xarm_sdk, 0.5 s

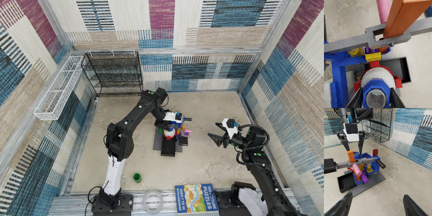R 279 -213 226, 66 73 -20, 74 -67 -1, 73. L 341 7 163, -20 -48 -85, -95 32 4, 37. Camera -112 48 915, 62 0 -79, -3 -100 -2
right.set_servo_cartesian([278.8, -212.9, 225.6, -177.4, -78.2, 45.1])
right.set_gripper_position(675)
left.set_servo_cartesian([340.8, 6.7, 162.9, 177.3, -31.3, -107.0])
left.set_gripper_position(340)

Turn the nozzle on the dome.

right.set_servo_cartesian([278.7, -212.9, 225.5, -177.3, -78.2, 45.1])
right.set_gripper_position(678)
left.set_servo_cartesian([336.2, 10.4, 143.6, 174.6, -31.0, -110.4])
left.set_gripper_position(0)
